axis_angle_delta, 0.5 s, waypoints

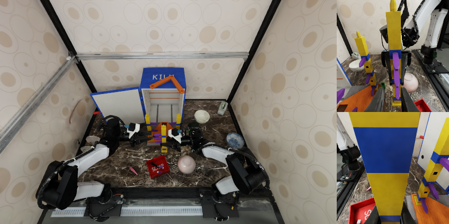R 233 -15 192, 1 99 -17, 100 -1 1, 22. L 238 66 249, 2 -100 -6, -100 -1 -8, 26. Camera -145 -36 907, 64 0 -77, -1 -100 0

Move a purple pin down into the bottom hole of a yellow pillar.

right position: 0.0 0.0 0.0; gripper: 0.0
left position: -0.6 -0.2 -1.3; rotation: 0.17 0.92 -0.36 3.7; gripper: 2.6
